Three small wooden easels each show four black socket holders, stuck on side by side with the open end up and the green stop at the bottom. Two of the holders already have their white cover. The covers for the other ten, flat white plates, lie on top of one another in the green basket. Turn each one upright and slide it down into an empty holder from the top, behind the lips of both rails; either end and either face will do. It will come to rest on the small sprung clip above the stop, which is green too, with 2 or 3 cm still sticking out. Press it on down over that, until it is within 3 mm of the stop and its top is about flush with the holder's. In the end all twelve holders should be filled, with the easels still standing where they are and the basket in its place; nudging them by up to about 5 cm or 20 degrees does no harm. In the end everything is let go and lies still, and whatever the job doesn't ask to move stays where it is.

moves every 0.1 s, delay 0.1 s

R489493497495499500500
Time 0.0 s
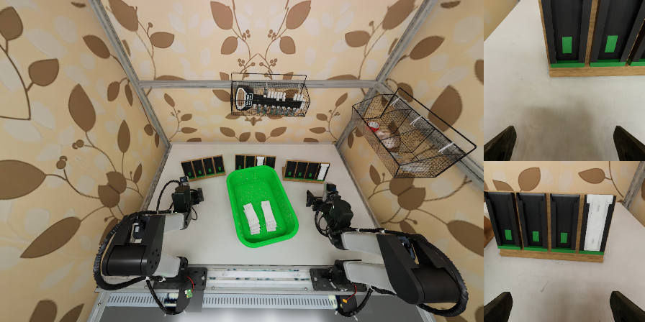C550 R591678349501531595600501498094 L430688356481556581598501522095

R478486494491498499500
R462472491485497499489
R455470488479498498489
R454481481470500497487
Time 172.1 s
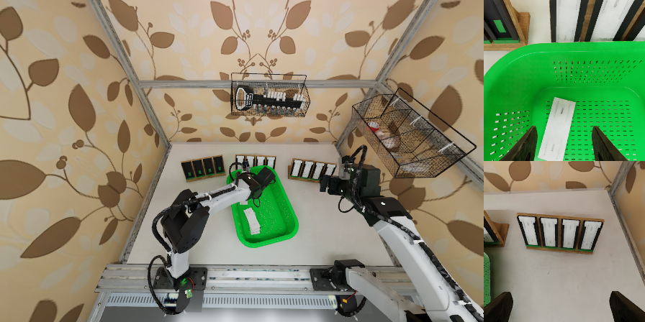C550 R592643344507562578600500491094 L503674358484576564597501523054

hold
L499509502
L498518505499501499500
L496532508
L494541508497502500500
L493540506496502501500
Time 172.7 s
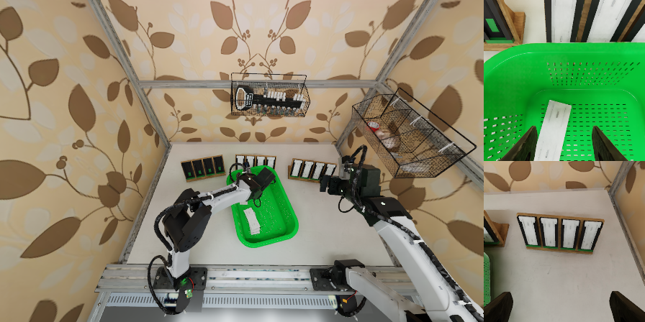C550 R592643344507562578600500491094 L504678359486575565597499523054

L495535505497502500500
L498527504498503499500
L499525502498503499500
L498520500497503500500
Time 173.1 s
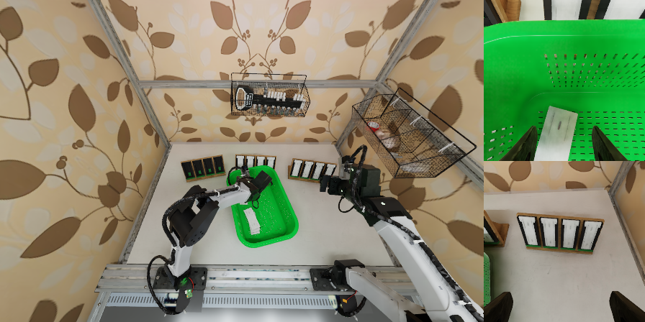C550 R592643344507562578600500491094 L502686362485575564597500523054

L497520499497502500500
L496519498496502500500
L495521498496502500500
L494521497496502501500
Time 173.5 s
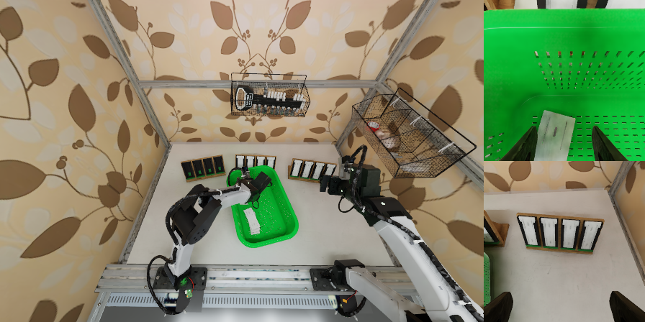C550 R592643344507562578600500491094 L503689363486575565597499523054

L495521496496502501500
L495520496496502501500
L495519496496502501500
L495517496496502501500
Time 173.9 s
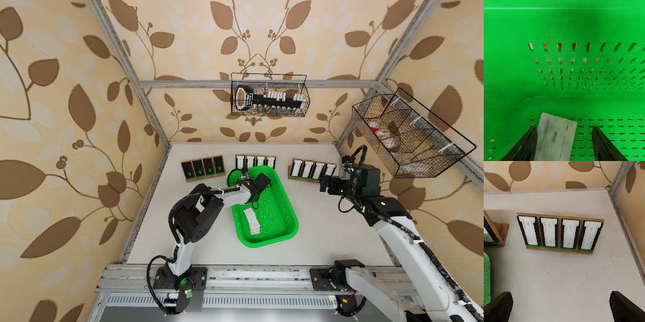C550 R592643344507562578600500491094 L503692363486575565597499523054

L495514495496502501500
L495513495496502501500
L494512495496502501500
L494512495496502501500
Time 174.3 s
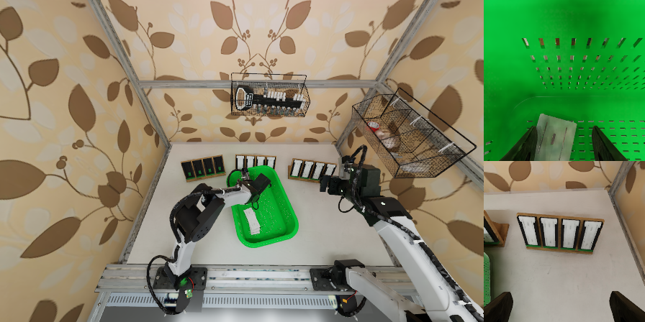C550 R592643344507562578600500491094 L503693364486575565597498523054

L494512494496502501500
L495510495496502501500
L498507496497502500500
L500503498
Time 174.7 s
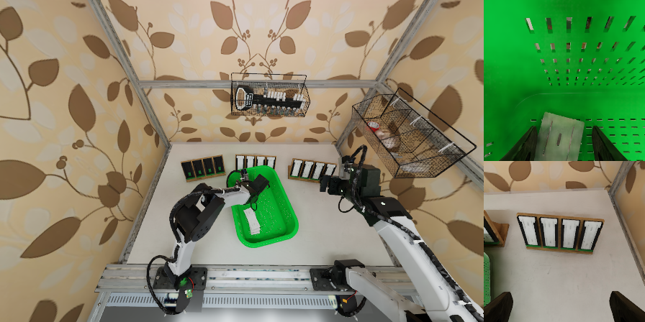C550 R592643344507562578600500491094 L501695363486576563598500522054

L500502498
L499502498
L499502498
L500501499499500500480
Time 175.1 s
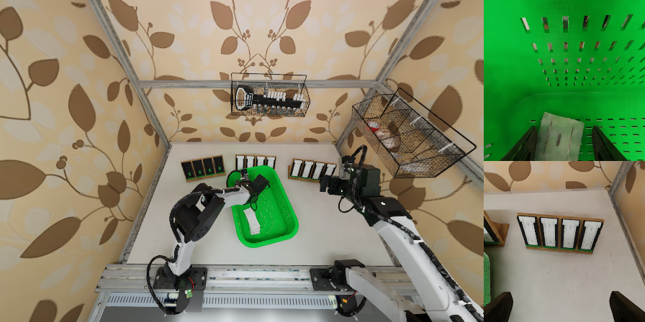C550 R592643344507562578600500491094 L502695363486576563598500521054

L500500499499500500480
L501501499499500500489
L501500498499500500495
L501500498
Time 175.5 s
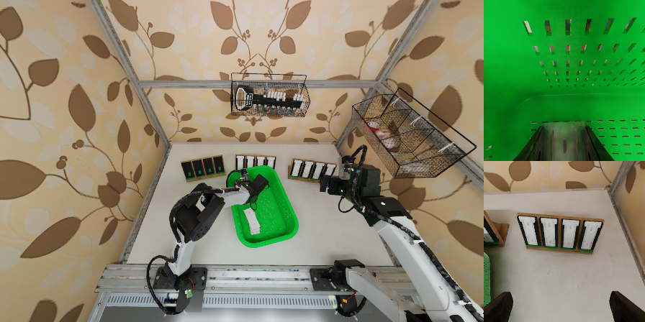C550 R592643344507562578600500491094 L501695363486576563598500521038

L501500498
L501500498499500500506
L501500498
L501500498
L501500498
hold
L503493498
L505486497
L510478494
L515470493
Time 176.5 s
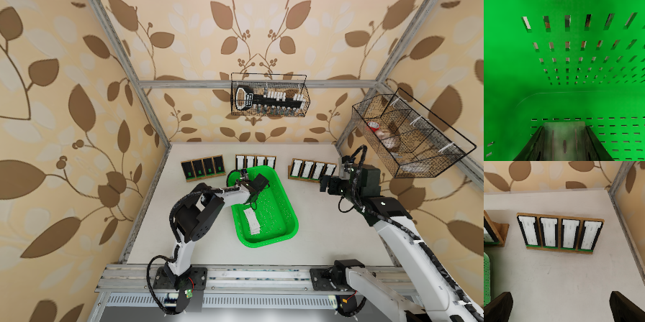C550 R592643344507562578600500491094 L501695362486578561598501521038

L526471488503499499500
L533474485505499498500
L533481483505498499500
L527487486505497500500
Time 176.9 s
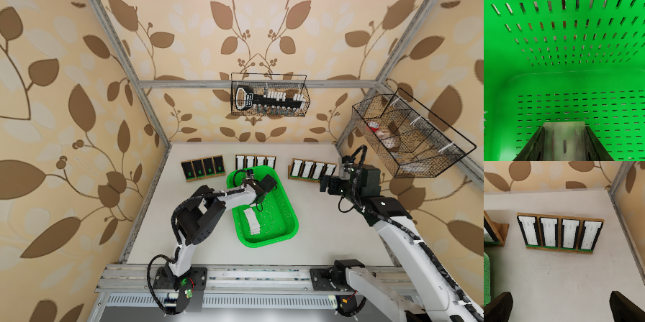C550 R592643344507562578600500491094 L510690356488580559598501519038

L518491493506496501500
L510497497506495502500
L506499501507495502500
L507499503508496501500
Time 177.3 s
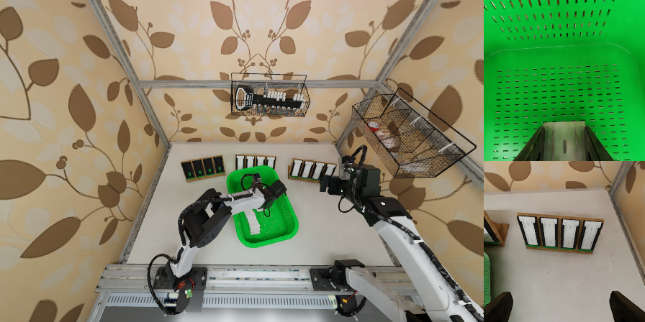C550 R592643344507562578600500491094 L517691351488581557598501519038

L506498505508497501500
L505497507508497501500
L505497509509497500500
L505496510509498500500
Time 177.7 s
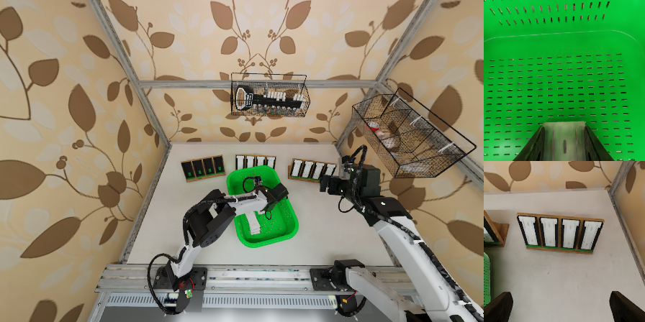C550 R592643344507562578600500491094 L518695349487581557598502520038

L506495509509498500500
L506498508508498500500
L505499508508498500500
L505498508507499500500
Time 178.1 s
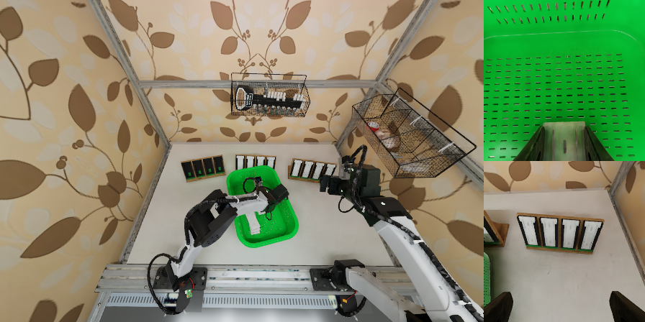C550 R592643344507562578600500491094 L518695349486580558598501521038

L504498507506499500500
L503498506506499500500
L503498506506499501500
L503498506506499501500
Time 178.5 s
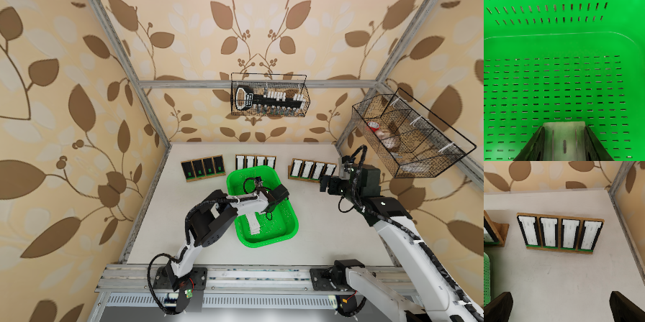C550 R592643344507562578600500491094 L519695350487580559598501521038

L502498505505499501500
L501498504503499500500
L501498503
L500498502
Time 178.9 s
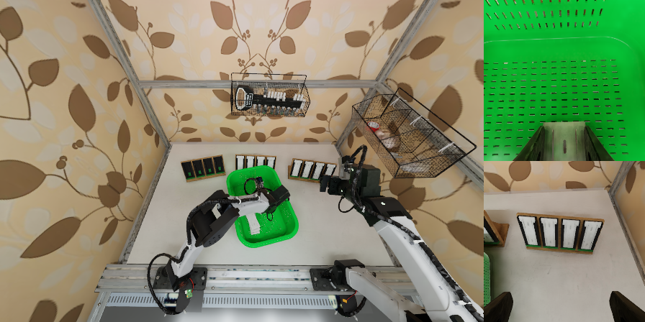C550 R592643344507562578600500491094 L519695351486577562598501522038

L500498502
L500498501
L500498501
L500498501
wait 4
L499499500500500500517
L499499500500500500517
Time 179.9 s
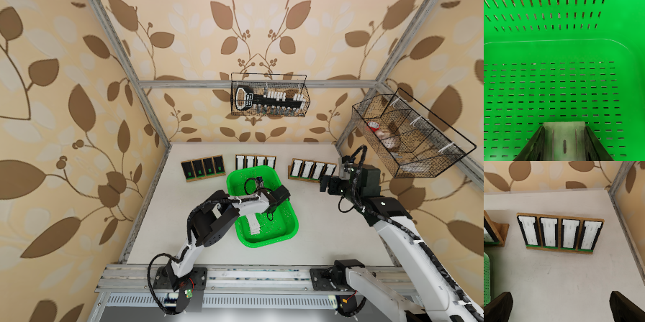C550 R592643344507562578600500491094 L519695351486577562598500522041

L499499500500500500511
hold
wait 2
L500491499
L500482499
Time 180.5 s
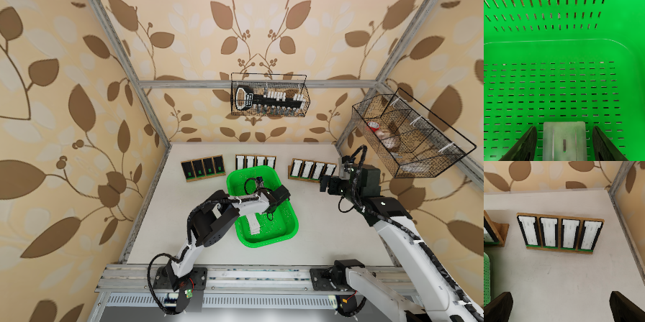C550 R592643344507562578600500491094 L519695351486577562598500522054

L501468495494500499500
L504456491489499497500
L505450485484499495500
L503452478479499494500
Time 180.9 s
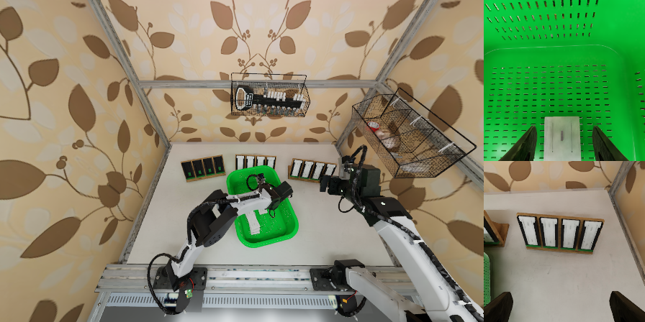C550 R592643344507562578600500491094 L521688351485580558598502522054

L497463476478498496500
L494472476480498497500
L492486480485499499500
L492498483488500501500
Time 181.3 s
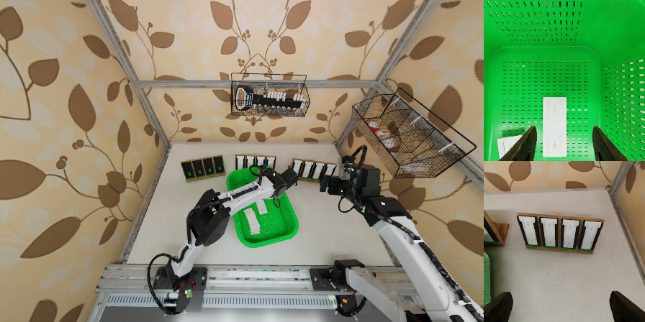C550 R592643344507562578600500491094 L524675348490588547597499524054

L493502487491500501500
L497500492495500499500
L499500495496499498500
L500500497497499498500
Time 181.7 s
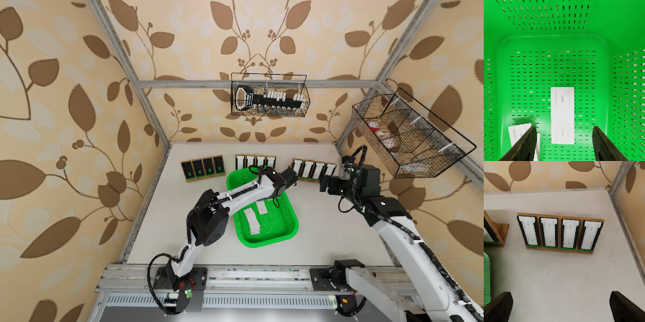C550 R592643344507562578600500491094 L522675345488590541597502523054

L499499497
L500498499
L500498499
L501497500
